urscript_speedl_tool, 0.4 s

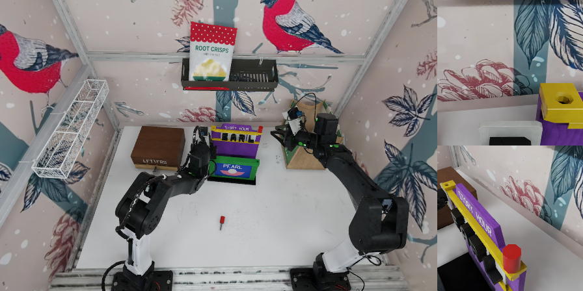R 234 635 591, -72 31 61, 65 0 76, 29. L -35 725 629, 9 15 98, 100 -1 -9, 23. Camera 919, 2 78 63, 100 -2 0

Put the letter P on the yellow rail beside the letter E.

speedl(in_tool([0.000, 0.000, 0.000, 0.00, 0.00, 0.00]), a=5) # right
rq_move(173) # right
speedl(in_tool([-0.002, 0.000, -0.002, -0.01, 0.00, 0.02]), a=5) # left
rq_move(255) # left
